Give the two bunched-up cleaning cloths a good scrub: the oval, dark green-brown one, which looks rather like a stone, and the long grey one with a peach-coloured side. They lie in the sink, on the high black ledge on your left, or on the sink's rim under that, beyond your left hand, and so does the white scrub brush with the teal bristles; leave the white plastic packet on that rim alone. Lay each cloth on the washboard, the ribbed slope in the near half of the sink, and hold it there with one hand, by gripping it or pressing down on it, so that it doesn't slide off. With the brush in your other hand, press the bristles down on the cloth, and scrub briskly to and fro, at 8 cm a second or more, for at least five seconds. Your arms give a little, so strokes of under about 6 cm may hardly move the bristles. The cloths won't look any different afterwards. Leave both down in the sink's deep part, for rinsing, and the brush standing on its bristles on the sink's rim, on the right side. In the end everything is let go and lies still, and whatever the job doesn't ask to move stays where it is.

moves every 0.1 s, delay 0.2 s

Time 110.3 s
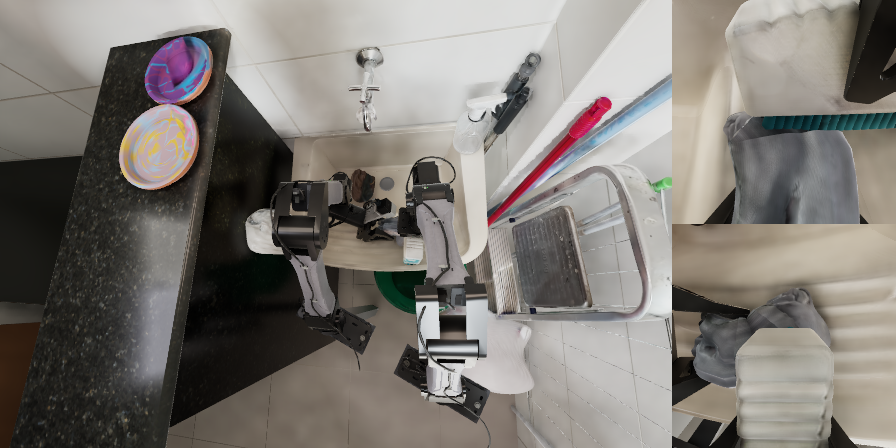C571 R499709298481598495598519491038 L486724301582551473488470405052

R500521534494500501490
R500519532493500501490
R499509494494499501490
R497501452493499501490
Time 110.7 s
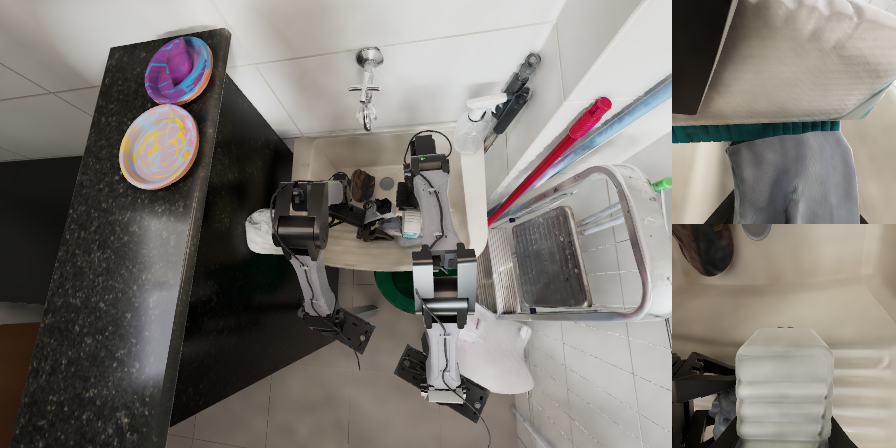C571 R499713316481598497598519491038 L486724301582551473488470405052

R496494431493499501490
R494490431492499501490
R493492449496499501490
R493494455
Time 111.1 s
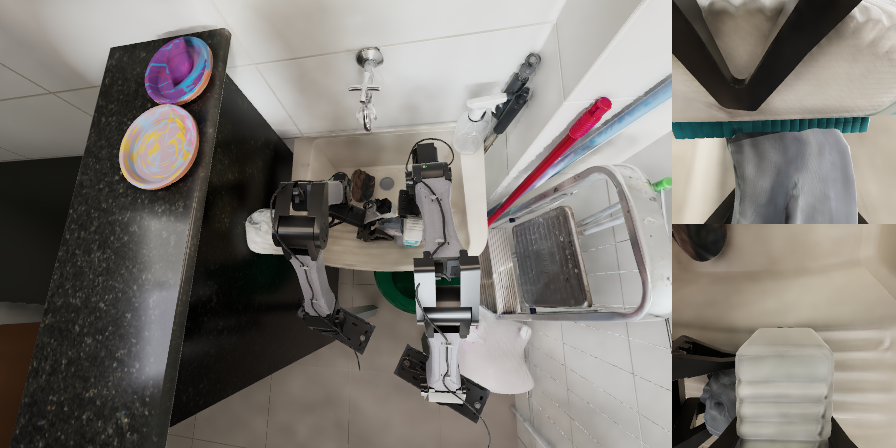C571 R499712306481598495598518490038 L486724301582551473488470405052

R494503491496499501490
R496513529495500501490
R497519549496500501490
R499523549496500501490
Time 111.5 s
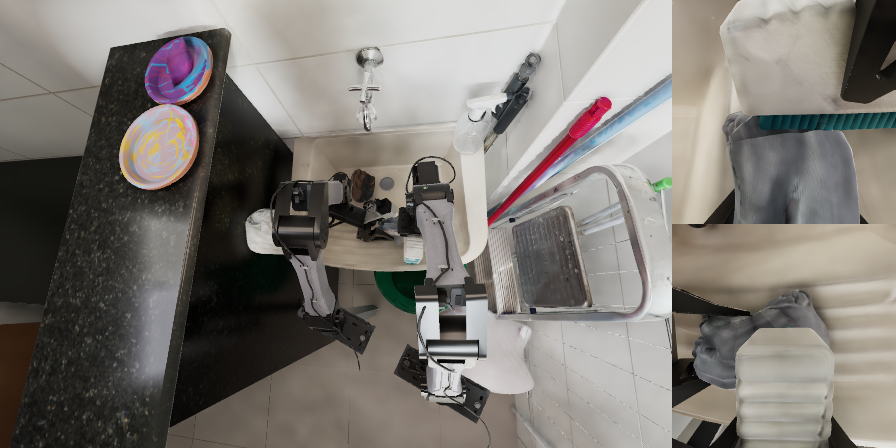C571 R499709300481598495598518491038 L486724301582551473488469405052

R500521534494500501490
R500519532493500501490
R498510493494500501490
R496501452493499501490
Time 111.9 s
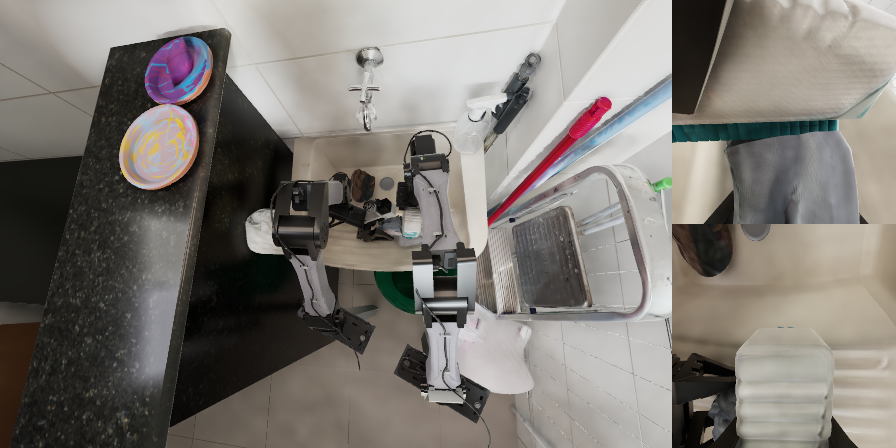C571 R499714318481598498598518491038 L486724301582551473488469406052

R495494431493499502490
R494491430491499502490
R493494447495499502490
R492494453497499502490
